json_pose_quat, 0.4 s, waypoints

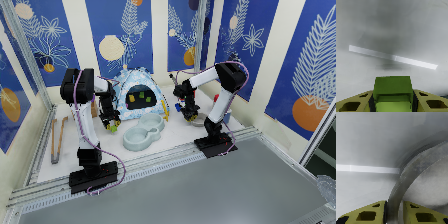R 181 -261 40, 4 -16 -99, 13 -98 17, 14. L 265 193 46, -7 -4 -100, 28 -96 2, 31. Camera -586 180 670, 78 -30 -55, -35 -94 0
{"right": {"position": [0.181, -0.261, 0.040], "rotation": [0.083, 0.994, 0.066, 0.013], "gripper": 0.014}, "left": {"position": [0.265, 0.193, 0.046], "rotation": [0.016, 0.989, 0.141, -0.037], "gripper": 0.031}}

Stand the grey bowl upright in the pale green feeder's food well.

{"right": {"position": [0.181, -0.262, 0.040], "rotation": [0.084, 0.994, 0.066, 0.013], "gripper": 0.000}, "left": {"position": [0.409, 0.293, 0.117], "rotation": [0.005, 0.997, 0.029, 0.077], "gripper": 0.015}}
